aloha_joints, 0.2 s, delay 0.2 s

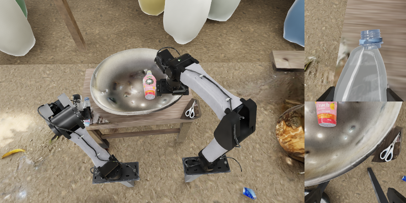R joints 29 90 87 -74 8 31, 291 -71 749, 25 -1 -97, -5 -100 0, 87. L joints 38 118 46 23 24 25, 369 420 515, 71 5 -71, 7 -100 0, 64. Camera -135 32 1394, 52 -2 -86, -8 -100 -2
[0.671, 2.060, 0.798, 0.396, 0.416, 0.429, 0.69, 0.507, 1.571, 1.527, -1.298, 0.139, 0.535, 0.95]

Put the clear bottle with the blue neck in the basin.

[0.810, 1.621, 0.769, -0.054, 0.504, 0.554, 0.64, 0.507, 1.571, 1.527, -1.298, 0.139, 0.535, 0.96]
